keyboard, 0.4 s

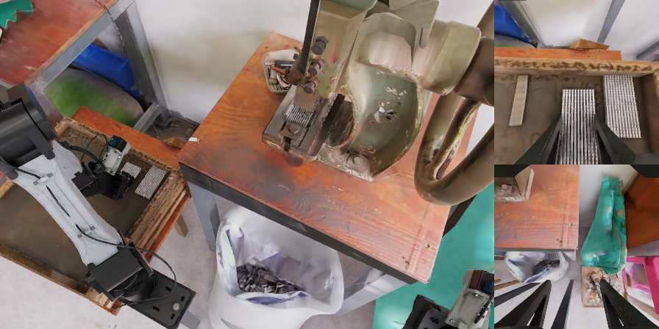R 323 636 71, 29 77 57, 89 0 -45, 71. L -329 841 429, 24 81 54, 91 0 -41, 45. Camera 726, 0 87 49, 100 0 0

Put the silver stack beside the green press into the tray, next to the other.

R> x1 L> r1 w1 x11
